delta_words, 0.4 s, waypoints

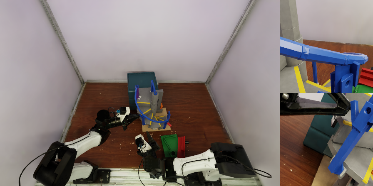R 25 699 282, -25 13 96, 87 -41 28, 38. L -14 650 372, 97 0 25, 25 2 -97, 0. Camera 874, 0 77 64, 100 0 0

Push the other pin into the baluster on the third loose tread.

R right 1 down 7 near 59 tipnear 12 ccw 15 tipright 23
